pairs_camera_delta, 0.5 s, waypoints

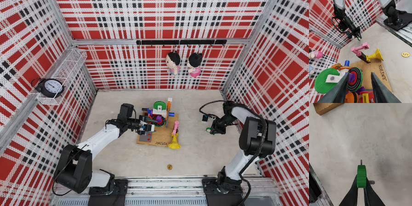R 374 187 888, -32 64 70, 36 -60 71, 12. L 0 131 766, 92 17 34, -15 99 -8, 52. Camera 880, 0 -64 -77

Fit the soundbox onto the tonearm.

R: position x=-58 y=+14 z=-52 rotation rx=+4.2 ry=-14.4 rz=-8.7 grip=-12 | L: position x=+37 y=+24 z=-26 rotation rx=+11.9 ry=+13.1 rz=+8.3 grip=-1
